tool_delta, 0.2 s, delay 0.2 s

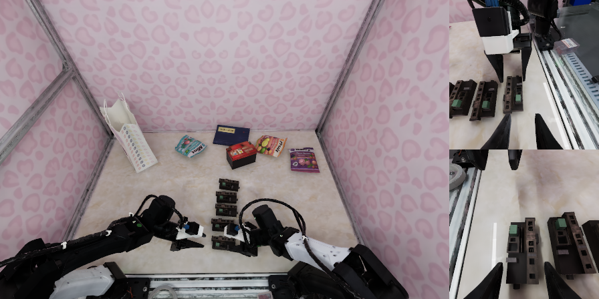R 21 841 263, -78 63 7, 9 0 100, 52. L -89 778 248, 85 51 -11, -15 4 -99, 31. Camera 880, -1 76 65, 100 1 0

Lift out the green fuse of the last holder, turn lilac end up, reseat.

R530482438509496502499 L519512447500501497501
